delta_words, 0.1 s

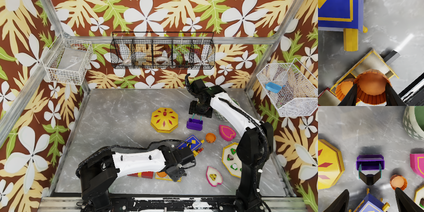R 213 729 531, 7 95 31, 97 0 -23, 67. L 72 827 264, 18 97 16, 64 1 -77, 42. Camera 888, 0 78 63, 100 0 0

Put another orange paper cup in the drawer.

R close 1 L right 1 down 5 away 1 tipaway 1 tipleft 5 open 4
